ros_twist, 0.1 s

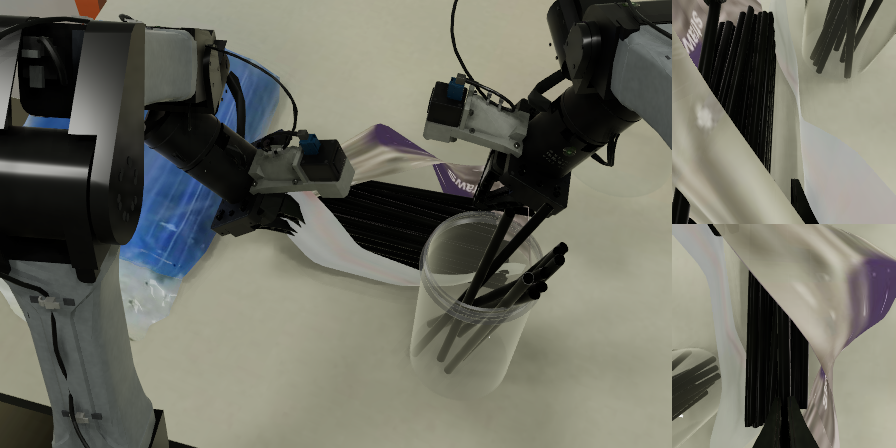R 382 25 94, -9 46 -88, 100 6 -8, 6. L 316 183 64, 7 -71 -71, -100 -5 -6, 13. Camera -122 10 752, 54 18 -82, 31 -95 0

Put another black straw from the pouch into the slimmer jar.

right_twist: {linear: {x: 0.005, y: 0.002, z: 0.003}, angular: {x: 0.00, y: 0.00, z: 0.00}}
right_gripper: {position: 0.001}
left_twist: {linear: {x: 0.000, y: 0.000, z: 0.000}, angular: {x: 0.00, y: 0.00, z: 0.00}}
left_gripper: {position: 0.011}
